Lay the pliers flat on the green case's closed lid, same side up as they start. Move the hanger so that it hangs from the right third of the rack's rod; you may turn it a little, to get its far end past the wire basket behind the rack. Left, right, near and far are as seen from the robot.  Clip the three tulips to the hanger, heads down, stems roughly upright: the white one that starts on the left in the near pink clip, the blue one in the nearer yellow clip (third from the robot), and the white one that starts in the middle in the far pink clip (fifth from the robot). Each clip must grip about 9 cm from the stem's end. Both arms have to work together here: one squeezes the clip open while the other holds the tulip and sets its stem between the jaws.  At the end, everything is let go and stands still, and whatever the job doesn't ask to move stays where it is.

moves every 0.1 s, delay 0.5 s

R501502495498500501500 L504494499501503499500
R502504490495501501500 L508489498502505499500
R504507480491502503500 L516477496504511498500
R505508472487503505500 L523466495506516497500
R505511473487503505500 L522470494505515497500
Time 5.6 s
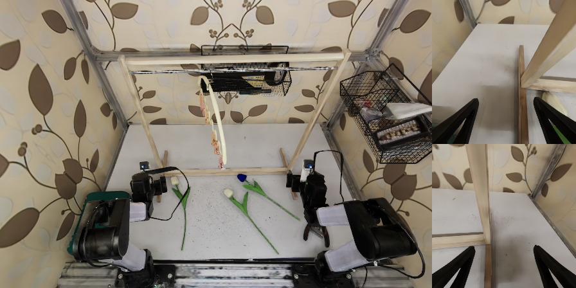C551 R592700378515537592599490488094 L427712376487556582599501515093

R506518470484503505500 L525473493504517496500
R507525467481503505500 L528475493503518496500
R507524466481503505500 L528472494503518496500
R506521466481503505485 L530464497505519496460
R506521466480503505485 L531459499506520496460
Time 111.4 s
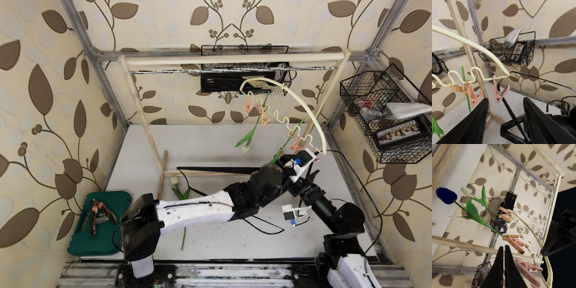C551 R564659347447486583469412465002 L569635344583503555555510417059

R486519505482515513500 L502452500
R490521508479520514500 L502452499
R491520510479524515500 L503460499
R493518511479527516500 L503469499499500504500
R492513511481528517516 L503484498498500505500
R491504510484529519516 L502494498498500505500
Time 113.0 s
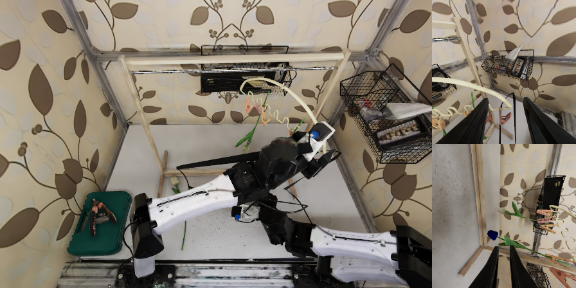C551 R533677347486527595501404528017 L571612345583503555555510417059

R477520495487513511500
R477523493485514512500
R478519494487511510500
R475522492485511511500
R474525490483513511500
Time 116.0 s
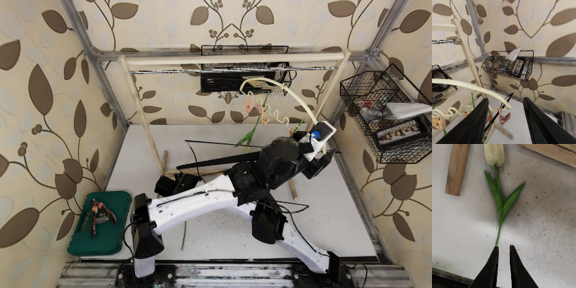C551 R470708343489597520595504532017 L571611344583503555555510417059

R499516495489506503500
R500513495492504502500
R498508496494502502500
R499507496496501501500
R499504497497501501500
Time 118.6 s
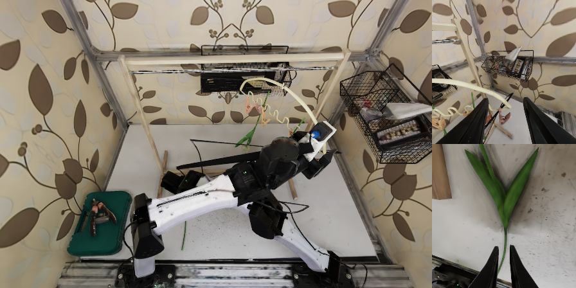C551 R468716341479598502597521514017 L571611344583503555555510417059

R499512501
R499511501
R500510501
R500509501
R500508500
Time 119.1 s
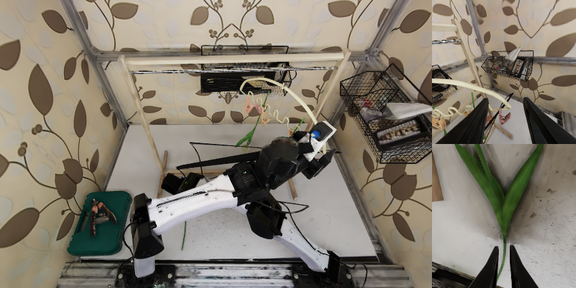C551 R468720341479598502597521514017 L571611344583503555555510417059

R501508500
R501508500
R501508500
R501507500499500498489
R500504500500500499489
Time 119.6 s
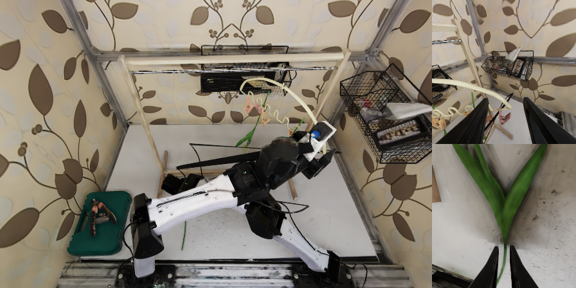C551 R467721341478598502597521514017 L571611344583503555555510417059

R500503500500500499495
R501503500
R501503500
R501503500
R501502499
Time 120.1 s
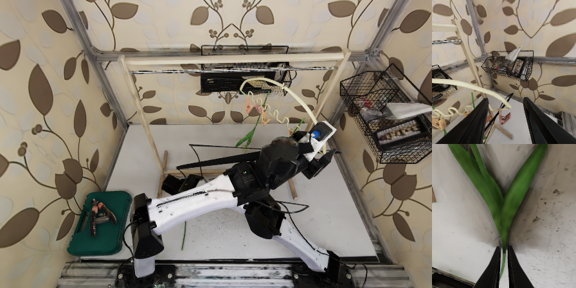C551 R467722341479598502597521514008 L571611344583503555555510417059

R501502499
R501502499
R501502500
R501502500
R501502500
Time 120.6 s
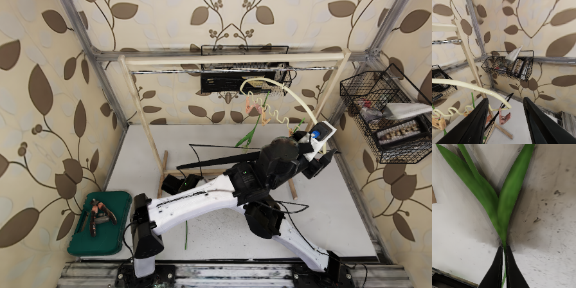C551 R467722342479598502597521514004 L571611344583503555555510417059

R501502499
R501502499
R501502500
R502502500
R502502500
R501502500
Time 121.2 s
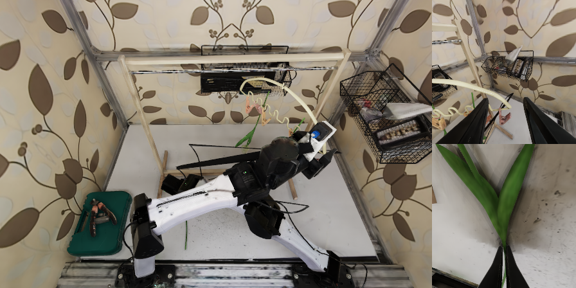C551 R467722342479598502597520514004 L571611344583503555555510417059

R502500500
R502498500
R504491499
R505483497
R505475495502498498500
R506466494504496497500
R507460495509492494500
R502457495513488493500
R501458494517485491500
R505463493518483488500
R513467494519483486500
R517468497519483485500
R520466499520483486500
R520461500520483487500
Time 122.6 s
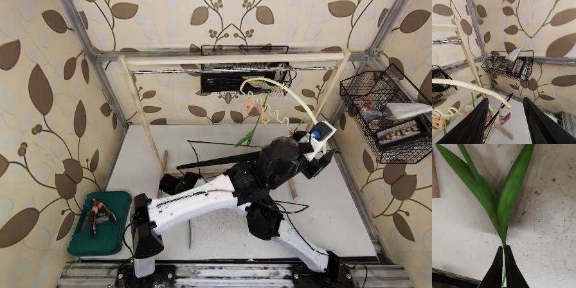C551 R469716341487599508597511521004 L571611344583503555555510417059

R522455500521482489500
R517442503523482493500
R517436504524482496500
R515436506524482498500
R519442507524482497500
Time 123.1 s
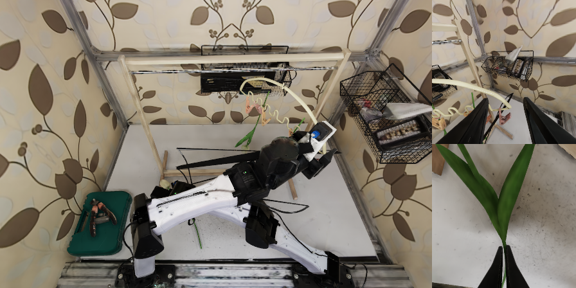C551 R474713338505596526590484542004 L571611344583503555555510417059

R520446507523482497500
R521447508523482496500
R522447508524482497500
R523446508524482497500
R526447509524482497500
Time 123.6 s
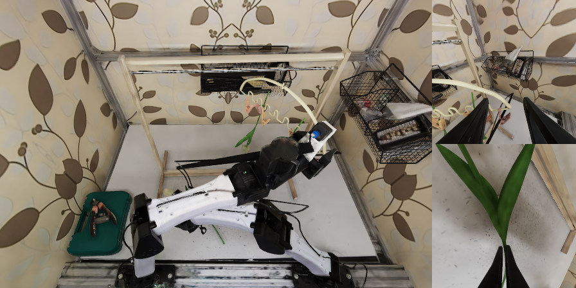C551 R486707337517586547571456555004 L571611344583503555555510417059

R526446510524482498500
R527447510524482498500
R513453508519487502500
R512454508519487502500
R515455509519486501500
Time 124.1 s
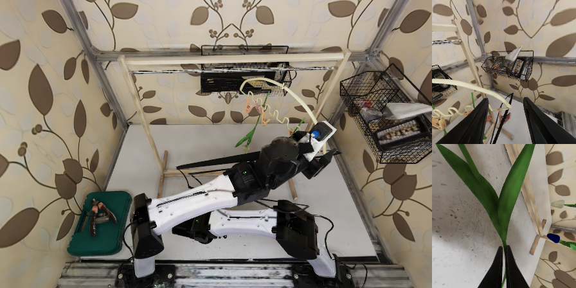C551 R501700337518571568547433557004 L571611344583503555555510417059

R516460506516489501500
R518456508517489502500
R518454511519488503500
R517461508516490503500
R518456511517490502500
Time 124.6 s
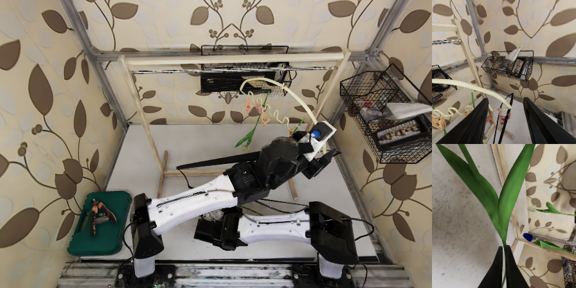C551 R514693339511554583525417550004 L571611344583503555555510417059

R517453512518488503500
R529454512520487500500 L500504500
R530450512522485500500 L499508501
R513452509518487504500 L499508500
R510452508518485503500 L498512501
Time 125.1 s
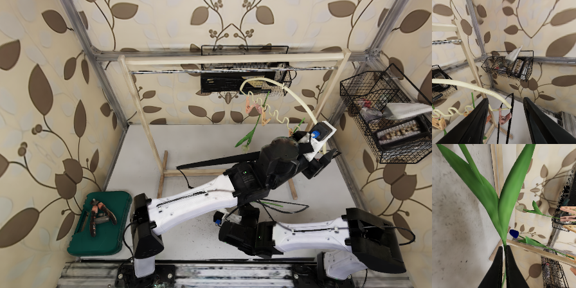C551 R525688340501541591506409541004 L571611344583503555555510417059

R513451508519482502500 L496516501
R513458506516485503500 L496512501
R514454504518483501500 L496515502
R513453503520479499500 L496516502501500496500
R520455502522477497500 L495524502501500497500
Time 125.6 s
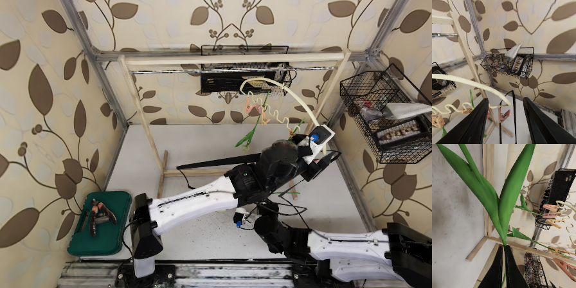C551 R540683343493526596490404525004 L571614344583504555555510417059

R518454500523476495500 L496525502501500497500
R500464495518477495500 L497512502501500496500
R493471491516475493500 L497506502502500495500
R492474489515476493500 L496501502502500495500
R498471490516479494500 L496504503501500496500
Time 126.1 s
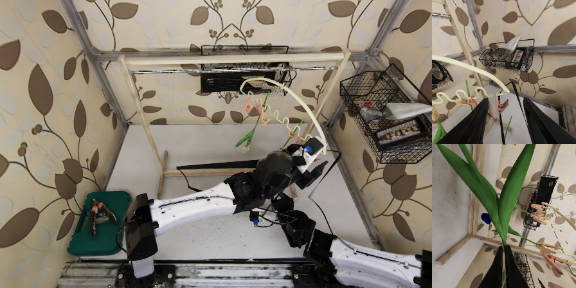C551 R552676347483513598481402510004 L570625344583506555554511417059

R496469489517480495500 L497502503501500497500
R490471487516479496500 L498498503
R491470486516481497500 L498496503
R491467486517482497500 L498497503
R491467486517484498500 L498499503
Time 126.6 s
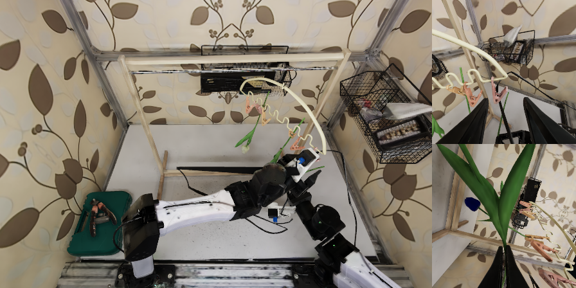C551 R562669350470501596472404493004 L570635343583505555554510417059

R492466487517485497500 L498500503
R493465487518486497500 L498499503
R493466487517488497500 L498499503
R491467487516490498500 L498499503
R490468486515492499500 L498499503
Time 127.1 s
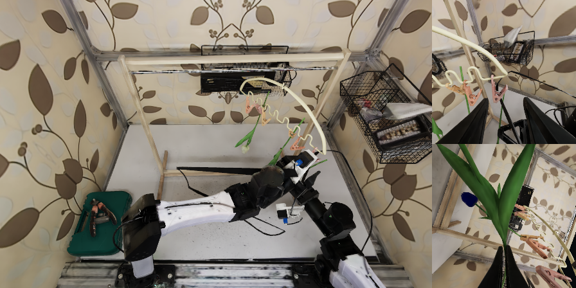C551 R565668350459498591468406484004 L569635343583503555555510417059

R492470488514494499500 L499499501
R494471489514495500500
R495472489513495500500
R496475491511497500500
R498484494507498500500
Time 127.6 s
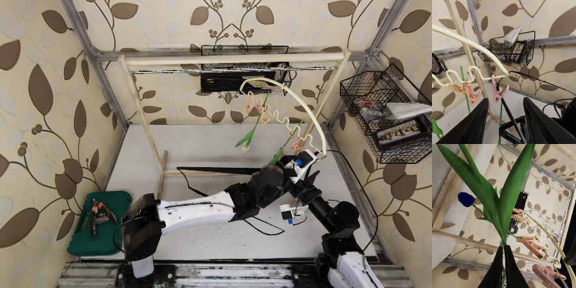C551 R565666350451496587468408477004 L569636344583503555555510417059

R499491498504499500500
R500496500
hold
R501501502
R501501502
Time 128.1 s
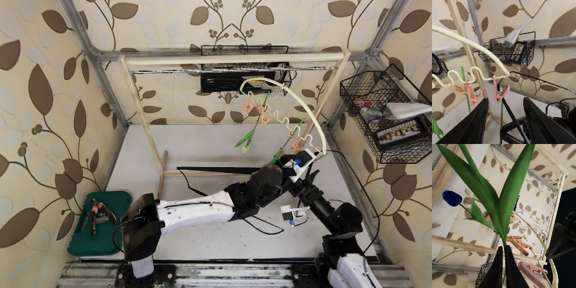C551 R564661347447487584469411467004 L569635344583503555555510417059

hold
hold
hold
L502501502
L504500504
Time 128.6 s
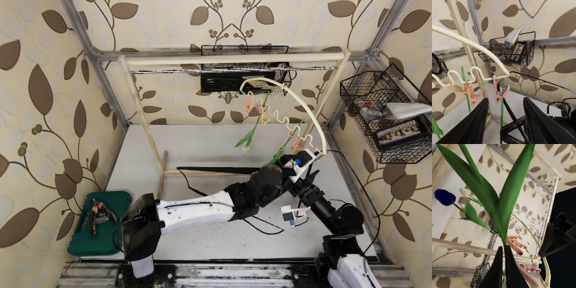C551 R563659346445485582469412463004 L569635344583503555555510417059

R501501501 L509501509
R502501501 L515500513
R502501501 L519501517
R502501501 L523508518
L524515516499500504500
L524517514498500504500
R500500500 L521516512498500504500
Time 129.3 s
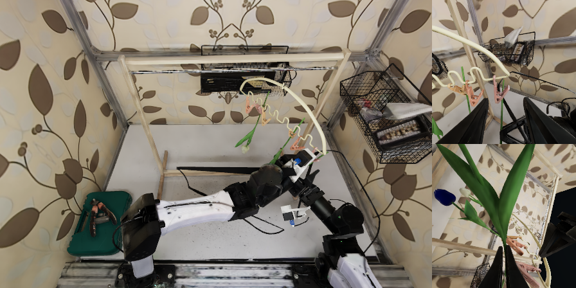C551 R563659346446485582469412464004 L569634345583502555555509417059

L518515511498500504500
L514515510498500504500
L511515508498500504500
L510516507498500504500
L509517506498500504500
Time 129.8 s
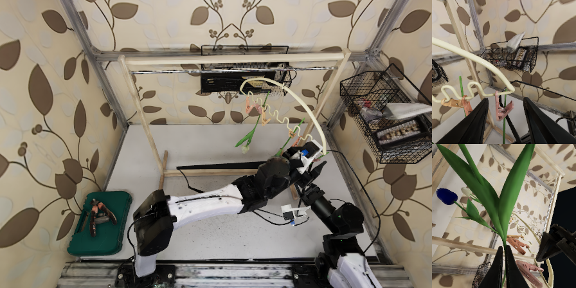C551 R564659347446486583469412465004 L575631349583499555555509417059

L509517506498500504500
L509517506498500504500
L508518507498500504500
L505518508498500504500
L501514507499500503476
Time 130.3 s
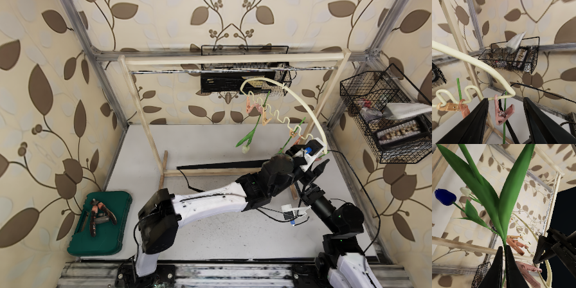C551 R564659347446485583469412464004 L577631351583499555555509417059

L498508506500500501476
L499507505500500501488
L498507505
L499507504500499501490
L499507504500499501490
